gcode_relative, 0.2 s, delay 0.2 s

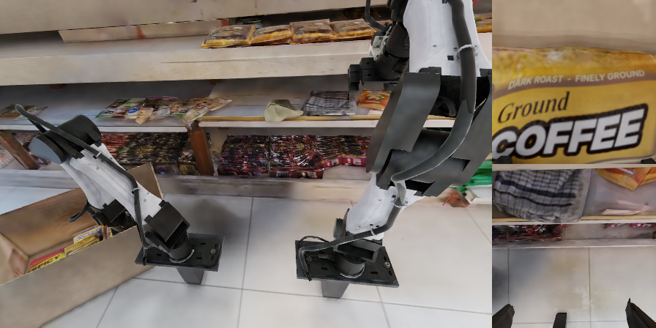R 278 -262 486, 48 -2 -88, -3 -100 1, 92. L 126 474 28, 27 18 -95, 54 -84 0, 76. Camera -264 -36 736, 74 14 -66, 12 -99 -7

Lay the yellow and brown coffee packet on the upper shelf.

T2 G91 G1 X0.2 Y-0.9 Z2.3 A-0.3 B-0.6 C0.0 S58.1
